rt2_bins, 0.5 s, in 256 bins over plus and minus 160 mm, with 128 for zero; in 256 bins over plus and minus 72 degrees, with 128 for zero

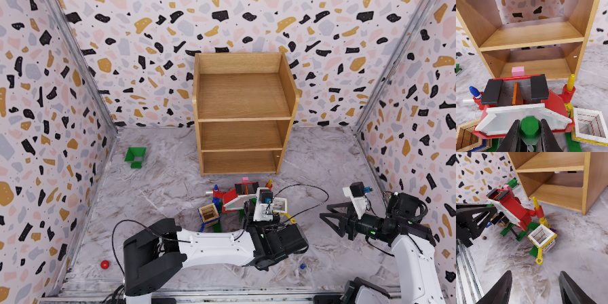R 221 -244 189, 55 73 -40, 65 -68 -34, 49. L 257 -31 181, 96 10 -28, 7 -99 -10, 20. Camera -127 69 883, 64 -3 -77, -2 -100 2

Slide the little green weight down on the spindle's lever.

0 128 128 128 128 128 128 113 128 128 129 128 128 128 238
